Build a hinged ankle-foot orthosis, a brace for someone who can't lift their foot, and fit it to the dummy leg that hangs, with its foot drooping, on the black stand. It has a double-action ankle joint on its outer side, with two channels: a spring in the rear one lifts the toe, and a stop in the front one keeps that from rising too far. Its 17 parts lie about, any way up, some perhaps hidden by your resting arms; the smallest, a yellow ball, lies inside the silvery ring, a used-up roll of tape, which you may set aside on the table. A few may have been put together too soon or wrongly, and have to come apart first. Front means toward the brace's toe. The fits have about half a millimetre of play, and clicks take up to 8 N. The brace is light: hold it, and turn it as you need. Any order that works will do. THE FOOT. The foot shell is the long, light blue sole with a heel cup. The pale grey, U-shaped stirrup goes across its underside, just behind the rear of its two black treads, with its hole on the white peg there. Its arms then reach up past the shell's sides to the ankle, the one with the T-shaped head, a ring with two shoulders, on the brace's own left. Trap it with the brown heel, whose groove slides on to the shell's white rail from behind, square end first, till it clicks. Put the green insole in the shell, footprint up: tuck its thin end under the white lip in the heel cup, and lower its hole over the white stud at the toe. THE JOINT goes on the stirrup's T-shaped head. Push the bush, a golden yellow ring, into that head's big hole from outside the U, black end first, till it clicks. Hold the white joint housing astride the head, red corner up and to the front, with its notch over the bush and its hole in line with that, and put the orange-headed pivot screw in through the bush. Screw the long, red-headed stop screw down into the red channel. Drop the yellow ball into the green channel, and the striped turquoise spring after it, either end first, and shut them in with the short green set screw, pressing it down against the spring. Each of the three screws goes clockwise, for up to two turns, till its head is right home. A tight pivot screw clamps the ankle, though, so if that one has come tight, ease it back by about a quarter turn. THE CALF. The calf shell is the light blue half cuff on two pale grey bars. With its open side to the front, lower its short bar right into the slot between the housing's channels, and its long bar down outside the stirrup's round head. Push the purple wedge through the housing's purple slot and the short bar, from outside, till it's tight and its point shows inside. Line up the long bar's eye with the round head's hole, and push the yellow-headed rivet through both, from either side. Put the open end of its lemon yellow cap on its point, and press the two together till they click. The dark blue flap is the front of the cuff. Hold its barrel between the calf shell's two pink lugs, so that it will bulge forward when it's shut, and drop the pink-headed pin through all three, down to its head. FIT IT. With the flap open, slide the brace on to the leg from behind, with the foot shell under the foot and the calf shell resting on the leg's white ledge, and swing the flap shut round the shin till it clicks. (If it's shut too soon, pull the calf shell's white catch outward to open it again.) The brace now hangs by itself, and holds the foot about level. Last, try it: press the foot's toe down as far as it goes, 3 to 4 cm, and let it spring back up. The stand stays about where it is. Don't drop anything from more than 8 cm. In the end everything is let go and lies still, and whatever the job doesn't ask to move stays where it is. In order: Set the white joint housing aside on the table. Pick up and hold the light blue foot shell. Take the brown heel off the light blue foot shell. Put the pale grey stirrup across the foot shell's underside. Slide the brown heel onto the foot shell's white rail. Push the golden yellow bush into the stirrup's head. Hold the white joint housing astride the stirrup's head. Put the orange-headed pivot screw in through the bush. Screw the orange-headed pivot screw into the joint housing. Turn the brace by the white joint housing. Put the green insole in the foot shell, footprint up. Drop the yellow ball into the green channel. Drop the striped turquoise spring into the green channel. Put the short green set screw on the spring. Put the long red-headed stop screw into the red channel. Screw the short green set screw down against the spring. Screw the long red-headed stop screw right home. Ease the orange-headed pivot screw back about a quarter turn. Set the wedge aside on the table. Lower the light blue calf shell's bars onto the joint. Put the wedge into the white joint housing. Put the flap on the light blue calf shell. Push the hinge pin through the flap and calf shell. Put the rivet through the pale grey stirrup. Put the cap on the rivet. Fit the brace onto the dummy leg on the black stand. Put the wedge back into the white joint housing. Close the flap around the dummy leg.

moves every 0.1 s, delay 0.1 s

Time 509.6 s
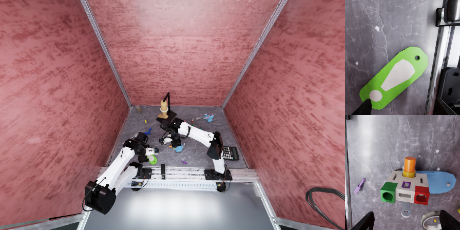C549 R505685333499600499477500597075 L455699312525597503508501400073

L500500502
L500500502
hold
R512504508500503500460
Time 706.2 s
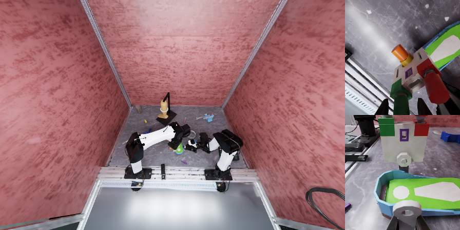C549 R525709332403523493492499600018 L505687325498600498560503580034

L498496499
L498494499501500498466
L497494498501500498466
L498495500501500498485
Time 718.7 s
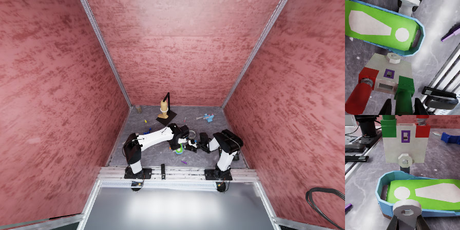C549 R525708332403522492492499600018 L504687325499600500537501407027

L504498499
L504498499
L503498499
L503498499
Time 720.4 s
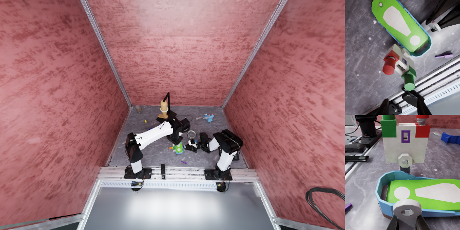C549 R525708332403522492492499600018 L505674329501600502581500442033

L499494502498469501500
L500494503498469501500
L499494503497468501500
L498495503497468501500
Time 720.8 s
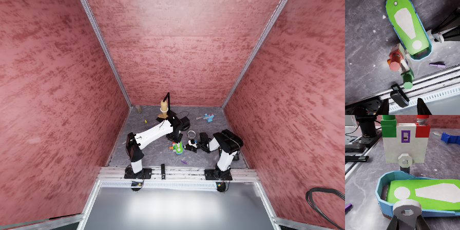C549 R525708332403522492492499600018 L505671331501600502594499466033

L498497502497468501500
L498501502498469501500
L499504502498469501500
L499507503498469501500
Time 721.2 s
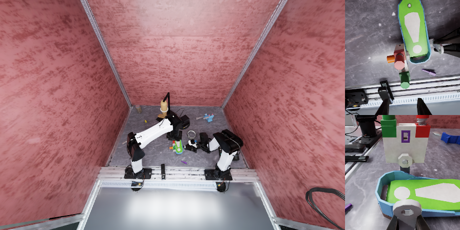C549 R525708332403522492492499600018 L505670332501600501600499493033

L500509504498469501500
L500511504498469501500
L501513504498469501500
L501515504498469501500
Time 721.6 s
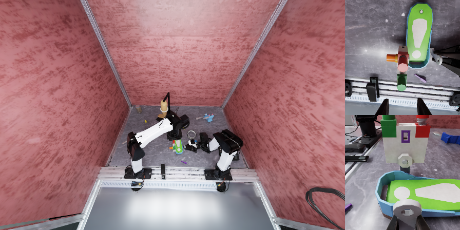C549 R525708332403522492492499600018 L504671333501600501598499520033

L501516505497468501500
L500516505498468501500
L500516505498468501500
L500515504498469501500
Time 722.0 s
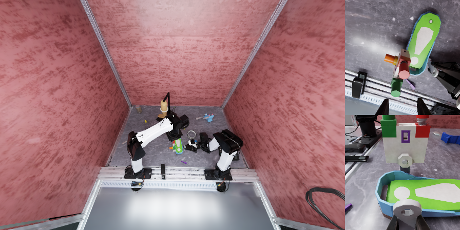C549 R525708332403522492492499600018 L504674334501600501588499547033

L501514504498469500500
L500515504498469500500
L500516504497468501500
L500515504497468501500
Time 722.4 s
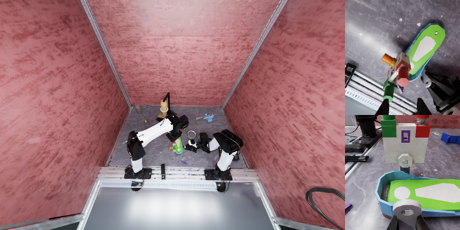C549 R525708332403522492492499600018 L504676335501600501572499569033

L500515504498468500500
L499513502498476501500
L499510500498484501500
L500506499498491501500
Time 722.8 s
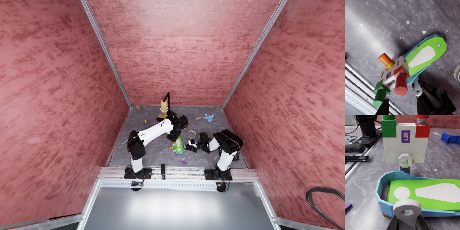C549 R525708332403522492492499600018 L504678337501600501555499584033

L499506499498494501500
L499506499498496501500
L499506498498497501500
L499506498
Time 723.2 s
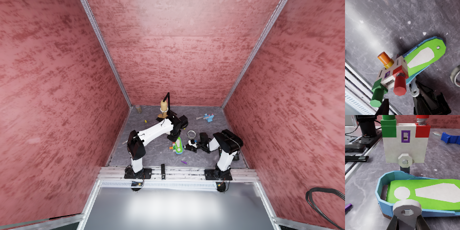C549 R525708332403522492492499600018 L504679337501600501551499586033

L499504499
L500501499
hold
hold
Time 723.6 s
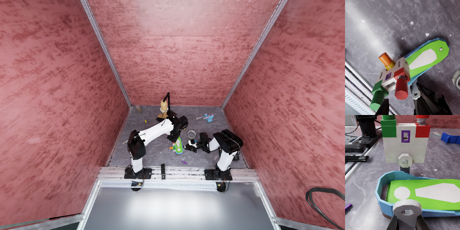C549 R525708332403522492492499600018 L504680336500600499550500587033

hold
L499505500500500499500
L498510500499500498500
L498511500
L500507501501500497500
L503503501502501496500
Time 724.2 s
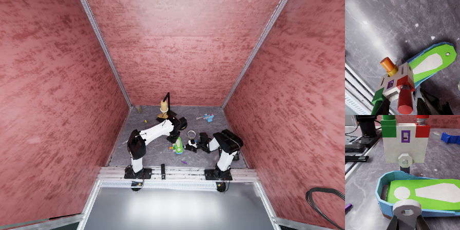C549 R525708332403522492492499600018 L503685336499600497549503587033

L503502501503501496500
L503501501503501496500
L503498501503501497500
L503494501503501497500
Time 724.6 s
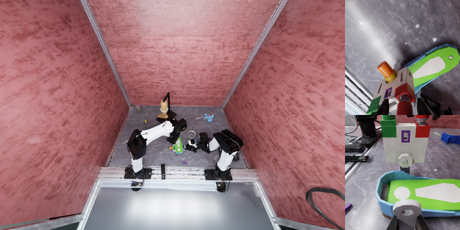C549 R525708332403522492492499600018 L503689336499600497549503587033

L503492500503501497500
L502492499502501497467
L502492499502501497467
L501492499502501498484
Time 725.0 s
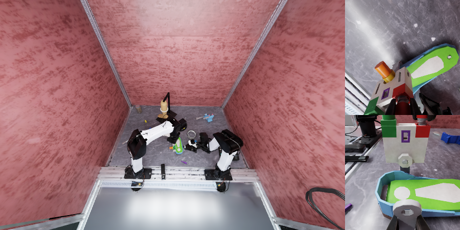C549 R525708332403522492492499600018 L503688336500600498549502587016

L500493499502501498484
L500496500501501499484
hold
hold
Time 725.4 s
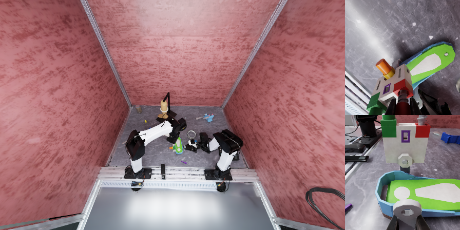C549 R525708332403522492492499600018 L503686336502600499549500587016

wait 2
L501502500
L501503500
L501503500
L501503500
L501503500
L501503500
L501503500
L501503500
L501502500
hold
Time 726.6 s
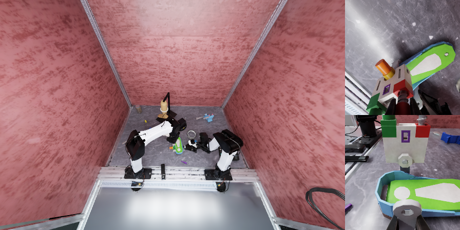C549 R525708332403522492492499600018 L503687336502600499549500587016

L501501500501524500490
L500501500502548500490
L500501500502567500490
L500501500502577499490
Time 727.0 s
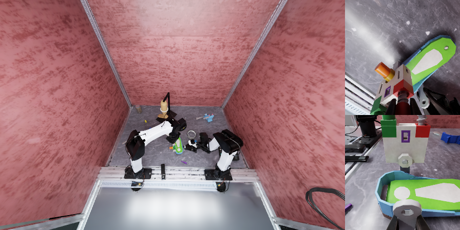C549 R525708332403522492492499600018 L503687337502600500574499567016

L500501499503582500490
L500501499503585500490
L499501499503586500490
L499501499503587500490
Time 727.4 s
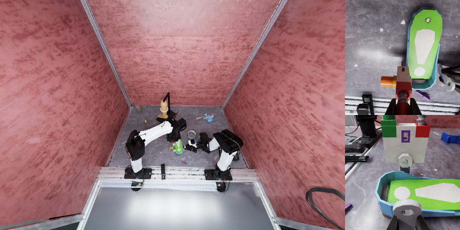C549 R525708332403522492492499600018 L504687337503600500600497494016

L498501499503587500490
L498501498503587501490
L498500498503587501490
L497500499503588501490
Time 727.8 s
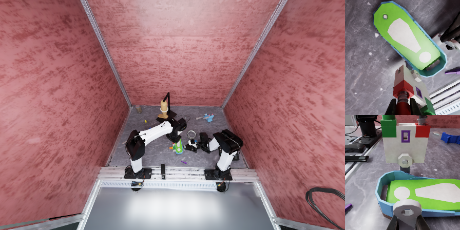C549 R525708332403522492492499600018 L505687337505600500563497422016

L496500499503588501490
L496500499503587501490
L496500500504587501490
L496500500504587501490
